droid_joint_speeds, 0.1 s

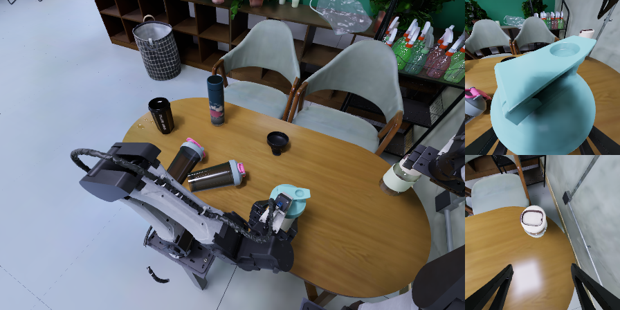R joints -8 94 88 -50 5 7, 416 -306 225, 54 -17 -82, -29 -96 0, 87. L joints -83 70 26 -2 -63 -42, 181 3 137, 92 -20 -33, -22 -98 -2, 81. Camera -119 3 714, 56 28 -78, 46 -89 0

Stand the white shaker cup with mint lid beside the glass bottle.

[0.00, 0.00, 0.00, 0.00, 0.00, 0.00, 0.06, 0.02, 0.00, -0.01, 0.03, 0.01, 0.03, 0.44]
